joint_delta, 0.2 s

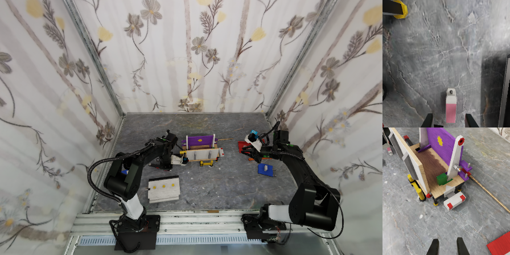R joints -12 77 55 -43 -51 -60, 307 -233 175, 40 71 -57, 87 -49 0, 18. L joints -23 99 64 -52 1 65, 280 182 44, 2 -2 -100, -100 0 -2, 31. Camera -127 63 893, 64 -2 -77, -1 -100 1

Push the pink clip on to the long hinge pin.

R500500500500500500499 L504523478533499501501
